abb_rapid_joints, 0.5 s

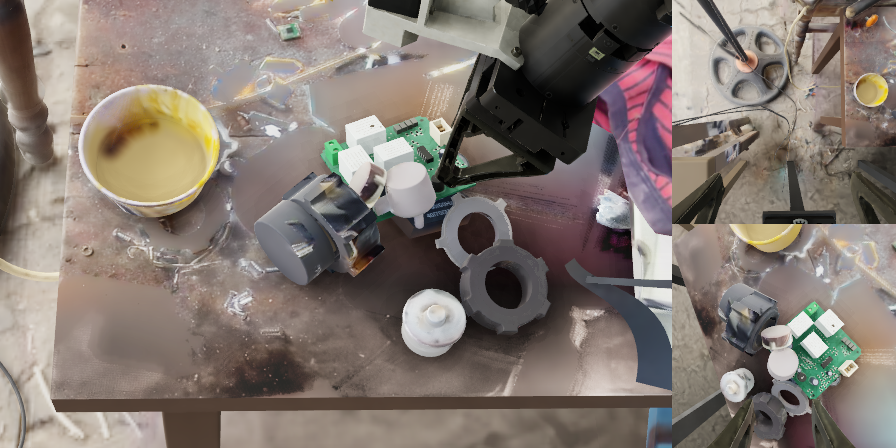R joints 0 114 91 -72 -25 -68, 354 -161 94, -8 43 -90, 91 -34 -25, 43. L joints 12 77 98 -84 6 10, 275 269 305, 46 -1 -89, 0 -100 1, 93. Camera 1 -12 712, 44 -10 -89, -4 -99 9
T_ROB_R: MoveAbsJ [-0.1,113.8,90.6,-72.3,-25.3,-68.2], vmax, fine, tool0;
T_ROB_R: g_MoveTo 42.7;
T_ROB_L: MoveAbsJ [11.7,77.2,98.5,-84.4,5.6,10.3], vmax, fine, tool0;
T_ROB_L: g_MoveTo 93.2;

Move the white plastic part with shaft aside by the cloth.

T_ROB_R: MoveAbsJ [1.9,114.2,85.5,-66.3,-25.4,-65.8], vmax, fine, tool0;
T_ROB_R: g_MoveTo 42.5;
